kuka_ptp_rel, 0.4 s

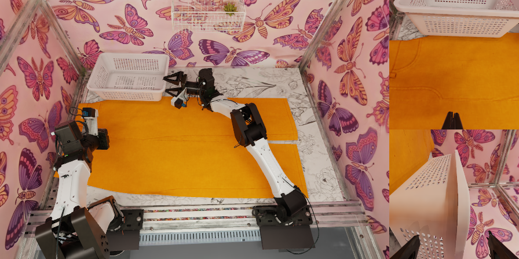R joints 27 164 130 33 -52 -89, 551 126 102, 19 98 0, 4 0 100, 78. L joints 22 55 31 -15 22 15, 295 356 136, 78 -9 -61, -7 -100 6, 0. Camera -126 35 871, 50 -3 -87, -3 -100 1

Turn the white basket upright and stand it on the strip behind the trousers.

R: PTP_REL {A1 -2.28, A2 -7.25, A3 -15.14, A4 7.52, A5 -2.35, A6 -0.20}
R: GRIP(78.4)
